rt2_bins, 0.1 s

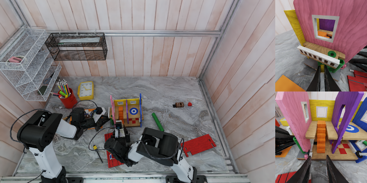R 281 32 54, 96 8 -27, 8 -100 0, 35. L 342 112 54, 44 -84 -33, -89 -46 0, 11. Camera -124 -62 877, 64 -1 -77, -1 -100 0

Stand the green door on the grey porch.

0 128 128 128 128 128 128 160 130 127 128 127 128 126 255
